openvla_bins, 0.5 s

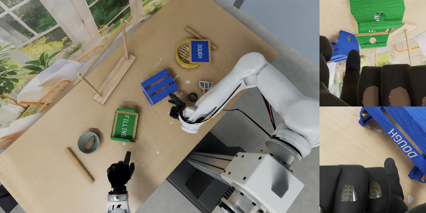R 44 -31 1062, -58 -76 29, -7 -31 -95, 59, tips -24 -120 181, -15 -201 187, 3 -140 115, 13 -136 104, 23 -130 90. L -134 241 921, 43 -23 87, -46 -89 -1, 24, tips -26 135 182, -25 179 184, -9 137 114, 2 136 103, 13 133 91. Camera 1130, 1 -20 -98

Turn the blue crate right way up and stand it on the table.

119 117 133 128 128 128 167 128 128 128 128 128 128 128 128 128 128 128 128 128 128 128 128 128 128 128 128 128 72 128 128 128 128 128 128 128 128 128 128 128 128 128 128 128
